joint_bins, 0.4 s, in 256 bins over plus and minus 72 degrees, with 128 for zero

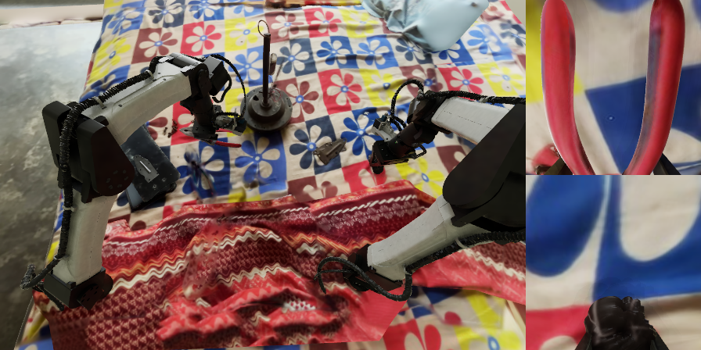R joints -27 113 77 -54 0 -33, 317 -467 19, -1 2 -100, 11 -99 -2, 36. L joints -30 145 130 -75 0 68, 425 65 32, 2 0 -100, -99 15 -2, 56. Camera 60 -72 577, 37 -3 -93, -4 -100 2

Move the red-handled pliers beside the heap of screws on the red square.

128 128 128 128 128 128 78 128 128 127 129 128 128 108
